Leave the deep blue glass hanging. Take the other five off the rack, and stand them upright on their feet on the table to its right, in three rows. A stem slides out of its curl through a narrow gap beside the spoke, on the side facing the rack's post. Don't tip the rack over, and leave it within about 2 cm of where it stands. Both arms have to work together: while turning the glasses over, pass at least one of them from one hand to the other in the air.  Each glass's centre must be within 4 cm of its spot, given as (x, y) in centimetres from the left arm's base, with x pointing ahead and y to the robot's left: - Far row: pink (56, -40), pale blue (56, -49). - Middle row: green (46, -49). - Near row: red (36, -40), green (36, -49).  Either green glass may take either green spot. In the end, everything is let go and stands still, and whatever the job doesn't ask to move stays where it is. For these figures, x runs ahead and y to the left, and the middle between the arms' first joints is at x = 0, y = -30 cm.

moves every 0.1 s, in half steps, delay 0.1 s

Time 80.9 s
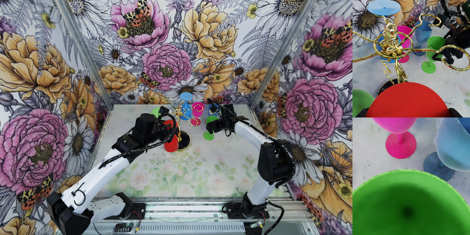C549 R558684394475581553590499543092 L494639361554546570580497440074

R524412453505500504500 L502500511450500502490
R519410465508500506500 L504494518456500502490
R514432478506500505500 L506496522467502500490
R510452487504500505500 L504500521474502501490
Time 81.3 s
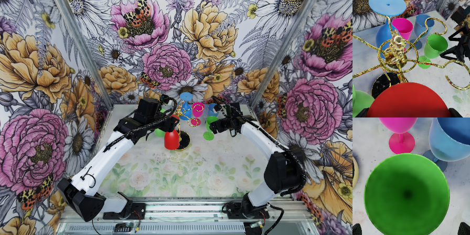C549 R560675388475580555590499543092 L495634368554557562581486443074

R506466492 L502510504482504501490
R506470492 L502514501486504502490
R506468495 L502514501488504503490
R505468496505500504500 L501510508490502503490
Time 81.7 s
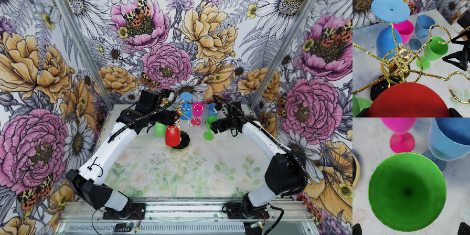C549 R561674387475580554590499543092 L496632372554560559581482444074

R504470498505502504500 L497510510490502503490
R501476498 L498514506493504502490
R500486497 L499512504493504502490
L498512503495506504490
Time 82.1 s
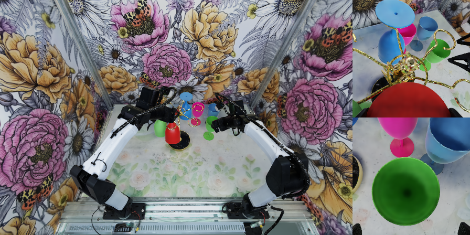C549 R561670387474579556590499543092 L496633375554561558581481445074

R501504498 L496508505495506504490
L496508499495504504490
L494508498495504504490
L494510495495504504490
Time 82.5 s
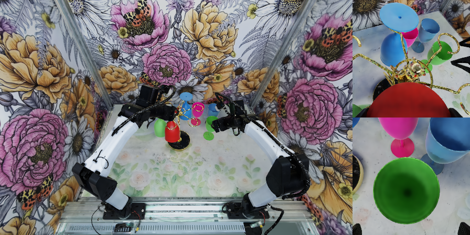C549 R561669387474579556590499543092 L495632378554561558581481445074

L494512495495504504490
L496512492495504504490
L500512490495504504490
L500514490495504504490
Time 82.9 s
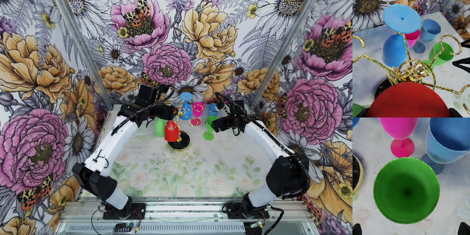C549 R561669387474579556591500543092 L494632379554561559581481445074

L500512490495504504490
L500512490495504504490
L500512490495504504490
L500510493495502504490
L499508494
L501504496
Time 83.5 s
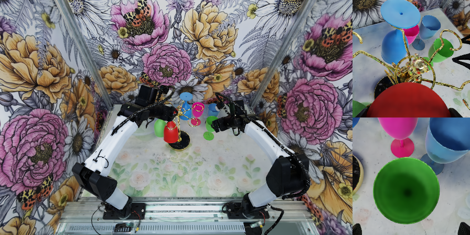C549 R561669387474579556591500542092 L494633378554563557581481444074

hold
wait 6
L492494494503502500490
L484490485
R489498492496500509500 L479490479
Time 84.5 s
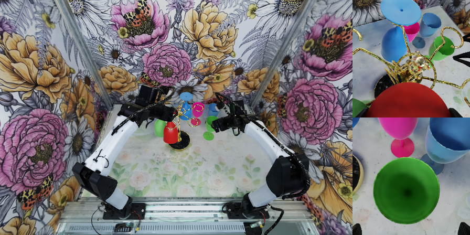C549 R561669387474579556591500542092 L494634377553563556581481444074

R476496482491502518500 L471492473
R466486472488504529500 L467496465
R459478464487504533500 L466504462
R454464455486504537500 L467508455
